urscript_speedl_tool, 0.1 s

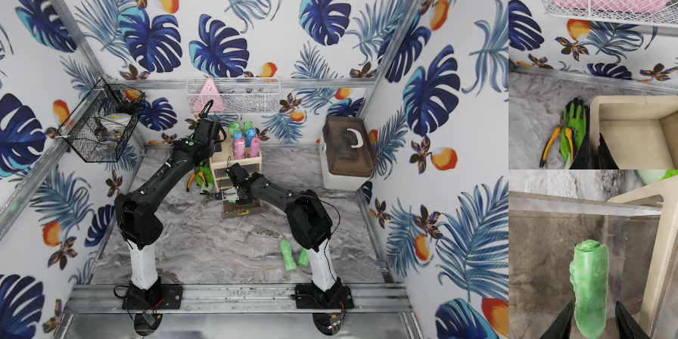R -63 816 503, -19 90 39, -17 -42 89, 42. L -190 612 637, -16 57 81, 98 1 18, 8. Camera 886, 0 78 62, 100 0 0

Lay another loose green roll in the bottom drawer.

speedl(in_tool([-0.032, -0.037, -0.160, 0.10, -0.14, 0.54]), a=5) # right
rq_move(109) # right
speedl(in_tool([0.000, 0.000, 0.000, 0.00, 0.00, 0.00]), a=5) # left
rq_move(255) # left
